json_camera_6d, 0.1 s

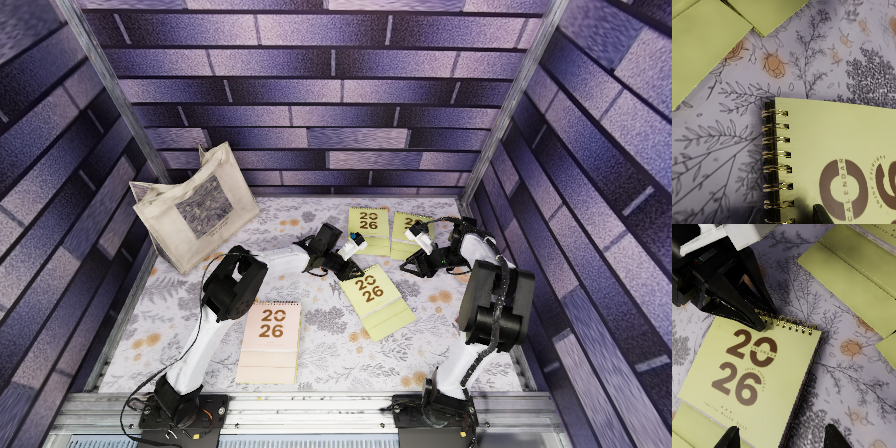R 211 119 900, -70 23 67, 60 -33 73, 44. L 75 157 991, 76 37 53, 40 38 -84, 26. Camera 882, 1 -64 -77
{"right": {"position": [0.211, 0.119, 0.900], "rotation": [-0.390, -0.916, -0.091, 0.597, -0.327, 0.733], "gripper": 0.044}, "left": {"position": [0.075, 0.157, 0.991], "rotation": [0.508, -0.849, -0.145, 0.397, 0.380, -0.836], "gripper": 0.026}}

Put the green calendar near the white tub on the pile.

{"right": {"position": [0.211, 0.119, 0.900], "rotation": [-0.390, -0.917, -0.091, 0.597, -0.326, 0.733], "gripper": 0.044}, "left": {"position": [0.071, 0.173, 0.990], "rotation": [0.504, -0.862, -0.061, 0.405, 0.298, -0.864], "gripper": 0.019}}
